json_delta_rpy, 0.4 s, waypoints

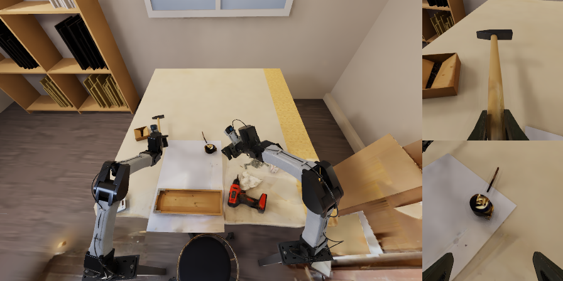R 472 -140 137, 59 45 -67, 61 -80 0, 92. L 641 267 55, 91 14 -39, 16 -99 2, 20. Camera -53 -19 860, 62 -3 -78, -7 -100 -2

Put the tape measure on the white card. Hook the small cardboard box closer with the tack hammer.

{"right": {"position": {"x": 0.0, "y": -0.2, "z": 0.0}, "grip": 1.00}, "left": {"position": {"x": 5.8, "y": -0.5, "z": -34.7}, "rotation": {"roll": 0.9, "pitch": 1.8, "yaw": -1.7}, "grip": 0.00}}
